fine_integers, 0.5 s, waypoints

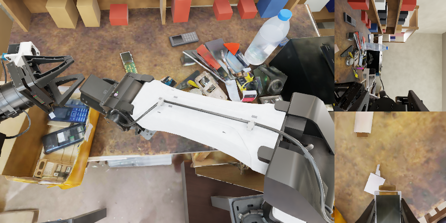R 276 -5 64, 29 -13 -95, -72 -69 -13, 34. L 328 132 237, 45 -89 -2, 3 0 100, 57. Camera 86 -17 590, 36 -8 -93, -11 -99 4
27638,-467,6417,28354,-12450,5085,3444,32826,13224,23738,15477,3929,3486,5719

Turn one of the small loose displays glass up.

26851,-2214,3913,26881,-11259,5789,3096,32828,13224,23746,15475,3925,3489,5768
